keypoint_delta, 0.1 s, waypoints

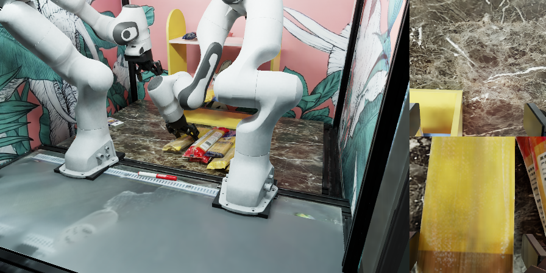R -73 578 1256, 33 87 37, 85 -11 -52, 85. L -252 357 1416, 10 96 24, -94 1 34, 85. Camera 598, 0 41 91, 100 0 0

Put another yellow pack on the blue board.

R499500501518498489482503511 L500500499505500500496500503
